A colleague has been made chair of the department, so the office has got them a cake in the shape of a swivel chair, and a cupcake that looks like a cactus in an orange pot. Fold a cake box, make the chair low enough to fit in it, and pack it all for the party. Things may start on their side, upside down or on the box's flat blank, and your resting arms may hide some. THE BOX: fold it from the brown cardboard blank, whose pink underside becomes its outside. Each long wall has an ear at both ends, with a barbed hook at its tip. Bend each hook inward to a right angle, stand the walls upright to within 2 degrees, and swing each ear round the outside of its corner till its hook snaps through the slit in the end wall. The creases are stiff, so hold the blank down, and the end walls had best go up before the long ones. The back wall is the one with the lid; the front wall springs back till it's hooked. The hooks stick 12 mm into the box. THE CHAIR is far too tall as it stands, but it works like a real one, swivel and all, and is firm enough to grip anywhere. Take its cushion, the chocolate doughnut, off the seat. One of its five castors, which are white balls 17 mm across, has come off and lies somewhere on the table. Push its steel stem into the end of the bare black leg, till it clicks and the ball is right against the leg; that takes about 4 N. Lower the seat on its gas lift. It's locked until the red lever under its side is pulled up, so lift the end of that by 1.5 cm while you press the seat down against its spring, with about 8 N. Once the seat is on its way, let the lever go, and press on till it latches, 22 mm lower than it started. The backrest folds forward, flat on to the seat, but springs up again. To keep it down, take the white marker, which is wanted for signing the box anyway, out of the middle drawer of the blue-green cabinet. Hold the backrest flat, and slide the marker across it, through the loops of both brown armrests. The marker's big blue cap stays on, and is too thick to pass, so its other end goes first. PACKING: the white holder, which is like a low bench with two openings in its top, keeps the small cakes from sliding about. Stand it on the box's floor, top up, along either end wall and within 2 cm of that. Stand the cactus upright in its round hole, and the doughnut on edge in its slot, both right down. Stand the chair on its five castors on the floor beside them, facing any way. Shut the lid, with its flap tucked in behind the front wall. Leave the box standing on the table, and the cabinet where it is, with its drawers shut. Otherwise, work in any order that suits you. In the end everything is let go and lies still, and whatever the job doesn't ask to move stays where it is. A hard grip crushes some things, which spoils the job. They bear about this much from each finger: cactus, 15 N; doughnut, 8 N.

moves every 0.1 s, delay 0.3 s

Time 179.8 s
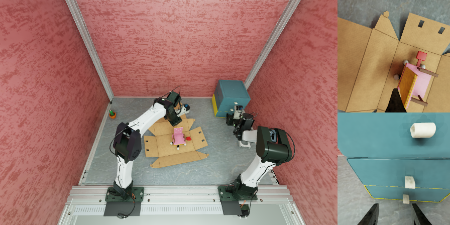C550 R614690405498535594600502501041 L517678378537591520548500412000

R519482506506509497500
R519482506506509497500
R517484505506508497500
R515486503505508498500
R515487503505507498500
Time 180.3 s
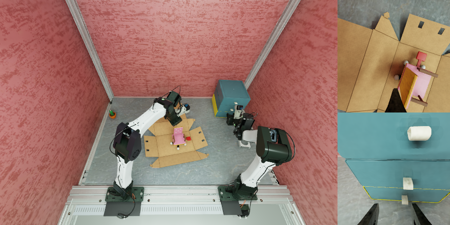C550 R615689405499535594600502500041 L517677378537591520548500412000

R514488503504507498500
R514488503504507498500
R513488503504507498500
R513488503504507498500
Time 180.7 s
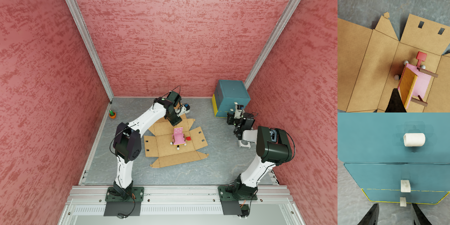C550 R615688406500534594600502499041 L517677378537591520548500412000

R513488503504507498500
R513488503504507498500
R513488503504507498500
R511488503504506498500
R510489503504505498500
R509489503504504498500
R509489503504504498500
R509490503503504498500
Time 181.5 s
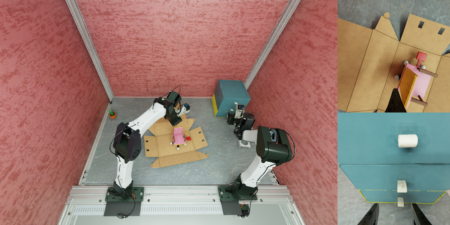C550 R617688406503533594600501497041 L517677378537591520548500412000

R509490502503504498500
R509490502503504498500
R509491502503504498500
R509491502503504498500
R508491504503504498500
R508492506503504498500
R508493508503504498500
R508495508502505499500
R508496508502505499505
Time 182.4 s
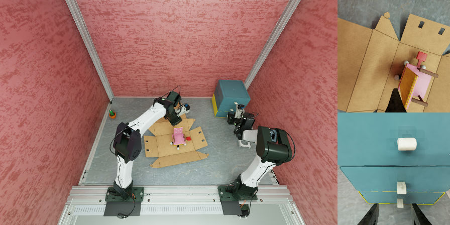C550 R617687406503533595600501497041 L517677378537591520548500413000

R508495508502505499505
R509497511502505499500
R508498512502504499500
R507498512502504499500
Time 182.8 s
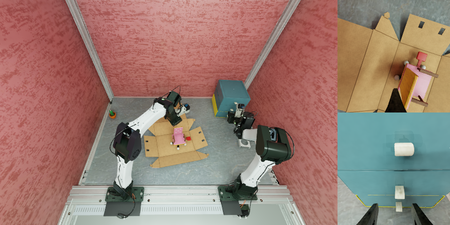C550 R618687408504532595600501496044 L517677378537591521548500413000

R506498511502504499494
R506496511502504498494
R505496511502503498500
R504496511502503498500
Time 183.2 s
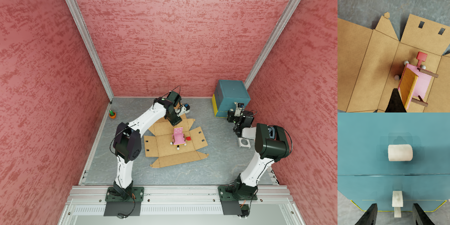C550 R619688411505532595600501495045 L517677378537591521548500413000

R504497509502503499500
R503497506502503499500
R504497504502503499500
R504496503502503499500
